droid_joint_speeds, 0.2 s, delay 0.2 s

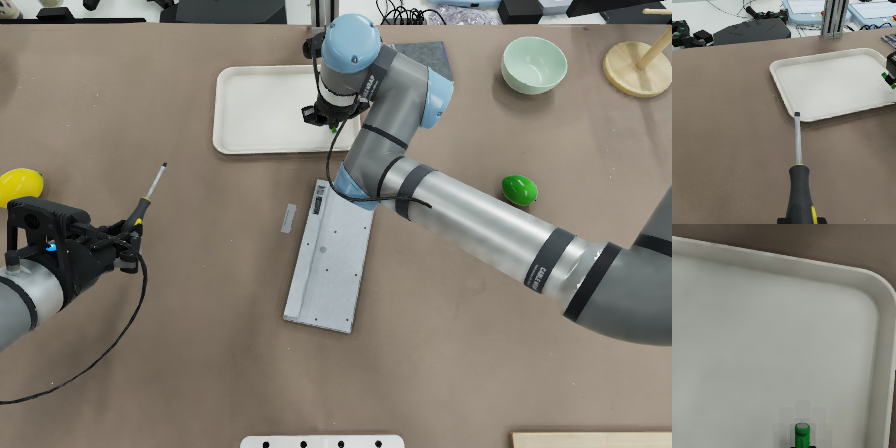R joints 41 -24 39 -57 106 48, 707 -22 36, 25 6 -97, 25 -97 0, 9. L joints -20 -87 -120 -129 -64 -58, 423 293 165, 67 -19 -72, -27 -96 0, 24. Camera 190 -15 789, 36 -1 -93, -1 -100 1

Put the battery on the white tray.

[0.00, 0.00, 0.00, 0.00, 0.00, 0.00, 1.00, 0.13, -0.23, 0.74, -0.48, 0.12, -0.06, 1.00]
